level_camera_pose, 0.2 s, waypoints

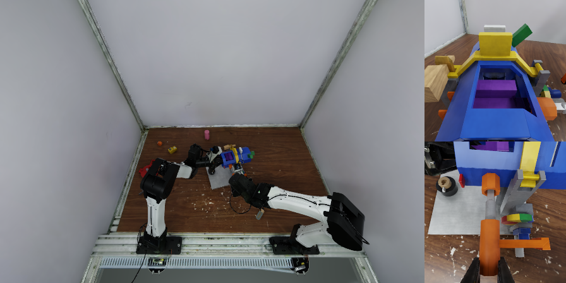R 113 793 391, -13 71 69, 97 -6 24, 20. L 51 799 529, 94 22 24, 25 -1 -97, 12. Camera 910, -1 77 64, 100 2 0
R528698348487571569597494524020 L513700382594522524525499403012

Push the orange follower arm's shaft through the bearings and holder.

R528698350487571569597494525007 L513700382594522524525500403000
